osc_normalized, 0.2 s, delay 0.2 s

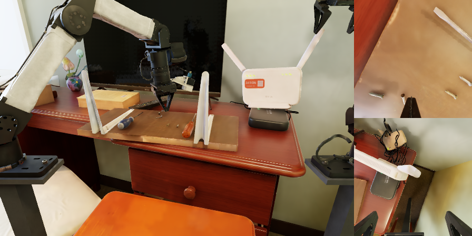R 278 -447 310, 45 0 -89, -1 -100 0, 95. L 308 58 59, 0 -11 -99, -94 -35 4, 2. Camera -408 1 289, 94 2 -35, 2 -100 -1

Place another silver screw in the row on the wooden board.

[0.000, 0.000, 0.000, 0.000, 0.000, 0.000, -1.00, -0.083, 0.064, 0.004, 0.002, -0.006, 0.224, 1.00]
